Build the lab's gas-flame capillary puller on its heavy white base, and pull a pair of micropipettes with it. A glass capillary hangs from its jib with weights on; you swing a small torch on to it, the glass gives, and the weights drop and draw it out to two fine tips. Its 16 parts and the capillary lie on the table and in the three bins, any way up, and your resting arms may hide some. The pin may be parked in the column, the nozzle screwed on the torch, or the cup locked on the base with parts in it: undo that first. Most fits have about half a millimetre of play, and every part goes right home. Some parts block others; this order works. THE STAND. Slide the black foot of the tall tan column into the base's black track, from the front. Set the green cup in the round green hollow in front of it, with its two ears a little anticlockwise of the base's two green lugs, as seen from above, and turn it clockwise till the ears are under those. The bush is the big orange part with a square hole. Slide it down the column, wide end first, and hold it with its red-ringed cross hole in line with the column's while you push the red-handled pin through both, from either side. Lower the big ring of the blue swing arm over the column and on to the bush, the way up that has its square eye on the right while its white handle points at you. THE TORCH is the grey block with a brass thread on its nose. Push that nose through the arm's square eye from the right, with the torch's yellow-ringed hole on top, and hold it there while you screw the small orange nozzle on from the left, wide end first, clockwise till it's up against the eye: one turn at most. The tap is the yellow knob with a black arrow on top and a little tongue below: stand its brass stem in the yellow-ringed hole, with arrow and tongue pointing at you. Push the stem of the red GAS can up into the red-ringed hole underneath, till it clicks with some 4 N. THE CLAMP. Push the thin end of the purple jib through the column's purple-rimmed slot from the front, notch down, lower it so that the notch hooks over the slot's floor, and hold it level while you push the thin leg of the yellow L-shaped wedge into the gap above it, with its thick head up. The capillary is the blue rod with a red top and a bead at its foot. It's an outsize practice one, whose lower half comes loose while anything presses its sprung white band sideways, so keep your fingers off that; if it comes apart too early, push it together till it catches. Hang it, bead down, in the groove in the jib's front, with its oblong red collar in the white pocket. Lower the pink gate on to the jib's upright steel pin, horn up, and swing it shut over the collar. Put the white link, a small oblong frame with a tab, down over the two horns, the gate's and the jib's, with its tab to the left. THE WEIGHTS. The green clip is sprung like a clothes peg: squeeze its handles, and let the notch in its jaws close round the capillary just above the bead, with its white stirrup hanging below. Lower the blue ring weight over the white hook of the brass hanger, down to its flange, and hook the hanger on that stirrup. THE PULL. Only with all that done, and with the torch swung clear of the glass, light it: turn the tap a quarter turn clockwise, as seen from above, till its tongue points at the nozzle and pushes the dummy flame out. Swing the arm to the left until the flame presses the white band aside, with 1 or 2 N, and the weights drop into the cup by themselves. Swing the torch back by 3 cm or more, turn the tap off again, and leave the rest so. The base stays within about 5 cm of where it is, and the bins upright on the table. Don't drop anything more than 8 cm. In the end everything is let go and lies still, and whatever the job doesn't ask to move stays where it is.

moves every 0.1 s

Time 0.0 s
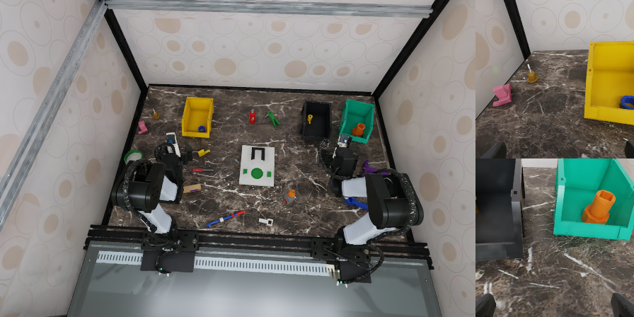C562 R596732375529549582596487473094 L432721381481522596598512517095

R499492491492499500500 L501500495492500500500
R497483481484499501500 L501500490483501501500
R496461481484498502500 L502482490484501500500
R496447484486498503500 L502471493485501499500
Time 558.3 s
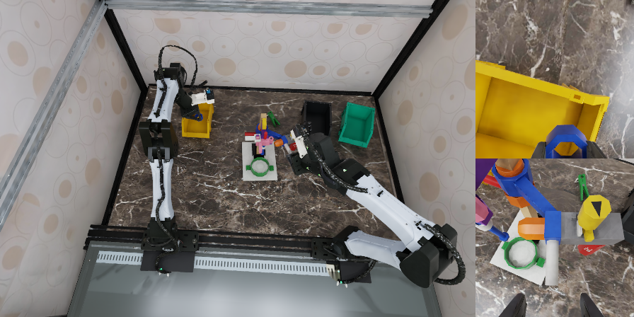C562 R543695352471571564592502540044 L455722411538593504525494403032

R516468508496499501500 L491454513509481500490
R519474515495500500500 L484463514509481500490
R517480517494499500500 L478472514509481501490
R517479520494500500500 L475476514510481501490
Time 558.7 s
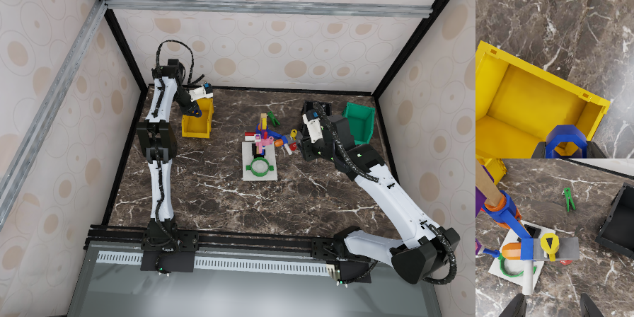C562 R550685359472572564593504536044 L454718413536593511540495408032

R518477521495500500500 L471479514509480501490
R518476521495500500500 L469479516509480501490
R519476521495500500500 L469479516509480501490
R511484527494498498500 L469480514509480501490
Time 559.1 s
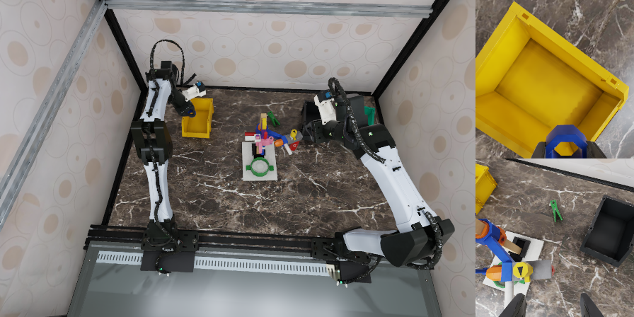C562 R557675369474573564595506532044 L447720415533593516555495417032

R503492532493495496500 L469480512509479501490
R497500531492493495500 L471477513509480501490
R492510530491492494500 L471476514510480502490
R489514529492491494500 L470476515510480502490
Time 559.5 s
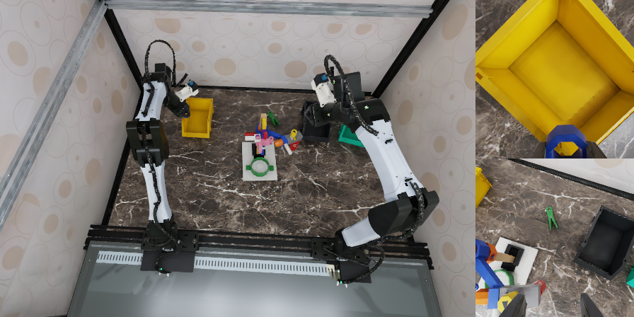C562 R556675381475577558593504536044 L441722416529593521569494428032

R486515529493490494500 L470478513509480502490
R485520529492490494500 L468478514509479502490
R485523528492490494500 L468478513509479502490
R486524526492490494500 L469478512509480502490
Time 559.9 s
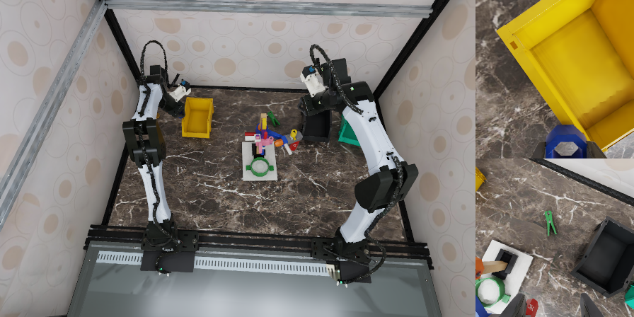C562 R553681394475582552591501542044 L435725417524594524581494441032

R485528523492490494500 L468477513509480503490
R484531522492489494500 L468477513509479503490
R484532519492490495500 L468477513509479503490
R483533519492490496500 L468478512509479503490
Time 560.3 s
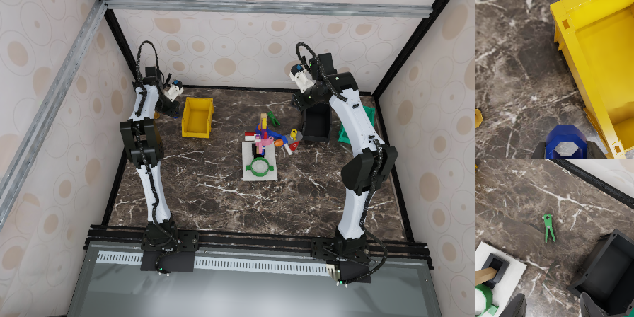C562 R549689403476586545587499549044 L429726419518594527590495456032

R483534519493490496500 L467478512509479503490
R483534520494491497500 L467478512509480503490
R484538518496492498500 L466479512509479503490
R486540516498494499500 L465480512508479503490
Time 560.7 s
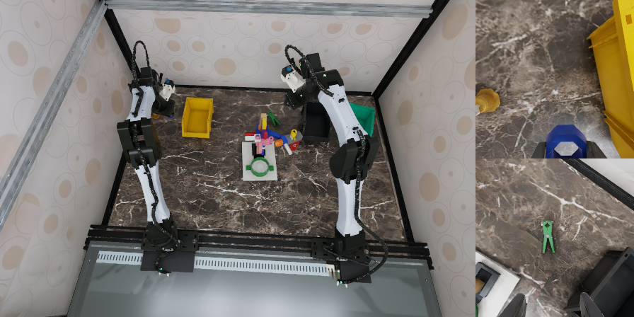C562 R545700412476588541584498555044 L422727421513595530596496472032

R487538516500496500500 L467482512508479503490
R488542514501497501500 L467484512507479503490
R490548511 L466486513507479503490
R491551507 L466487513507479504490
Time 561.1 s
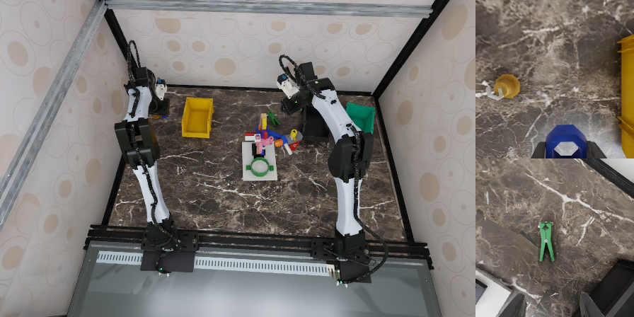C562 R544713414476589539583498556044 L416727421507595531599496490032

R492543505 L465489515507480504490
R492534504502498501500 L467490515507482504490
R492529502501498501500 L470491515507484504490
R492522501500498501500 L472490513507486504490
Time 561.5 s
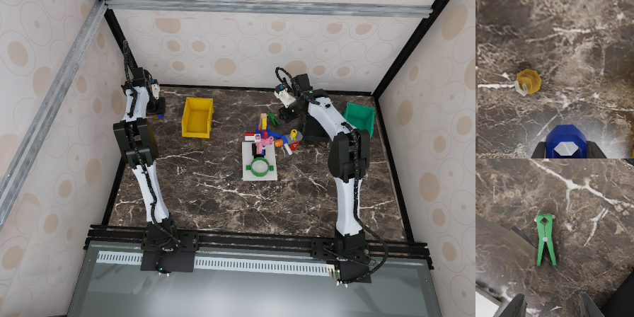C562 R543724414476589539583498556044 L411729422501595531600497504032

R493518501 L475488513507487504490
R494516499 L478487513507490504490
R495519496497498500500 L478487513507492504490
R495518496496499499500 L478488513507493504490
